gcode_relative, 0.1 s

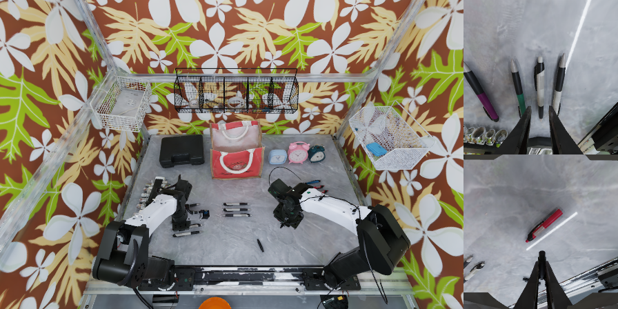R 199 -157 58, -1 -2 -100, -65 -76 2, 9. L 199 265 37, -1 0 -100, -99 -15 1, 22. Camera -105 63 901, 62 0 -78, 0 -100 0

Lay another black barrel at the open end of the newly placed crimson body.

T1 G91 G1 X12.3 Y-25.1 Z-0.6 A0.0 B0.0 C-6.6 S2.4
T2 G91 G1 X0.0 Y0.0 Z0.0 A0.0 B0.0 C0.0 S23.4
